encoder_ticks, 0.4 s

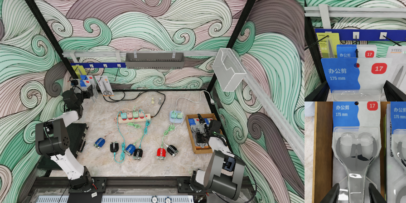R joints -23 76 35 -24 -12 -24, 273 -382 47, 46 4 -89, 7 -100 -1, 46. L joints 15 106 66 39 15 0, 550 406 259, 100 0 -3, 0 -100 1, 84. Camera -108 -69 883, 64 1 -77, 0 -100 -1
1782,2916,2449,1773,1911,1777,46,2213,3254,2802,2486,2217,2049,84

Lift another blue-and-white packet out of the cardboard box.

1779,2931,2460,1771,1912,1775,46,2209,3264,2807,2495,2212,2049,79
